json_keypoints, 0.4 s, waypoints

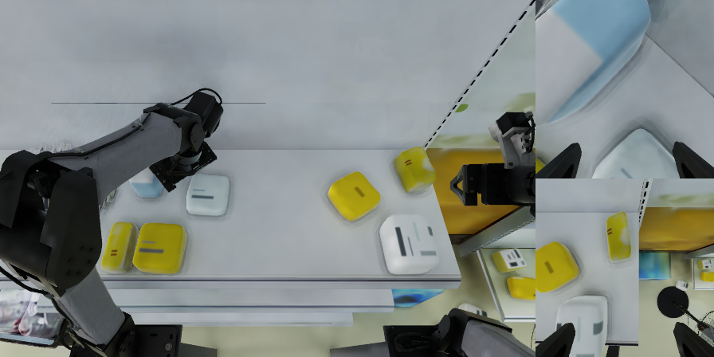R 259 -358 201, 47 2 -88, 1 -100 -1, 91. L 367 232 71, 25 30 -92, 68 -73 -5, 84. Camera -17 31 715, 49 0 -87, 0 -100 0
{"right": {"points": [202.7, -360.2, 306.6, 258.9, -302.8, 201.6, 259.8, -413.7, 200.0]}, "left": {"points": [336.7, 196.2, 181.5, 402.5, 194.1, 68.5, 331.4, 269.8, 73.5]}}

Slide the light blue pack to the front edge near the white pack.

{"right": {"points": [202.8, -360.3, 306.5, 258.9, -302.3, 201.6, 259.8, -414.3, 199.9]}, "left": {"points": [344.3, 188.0, 176.9, 412.0, 188.4, 65.0, 339.5, 262.5, 69.6]}}
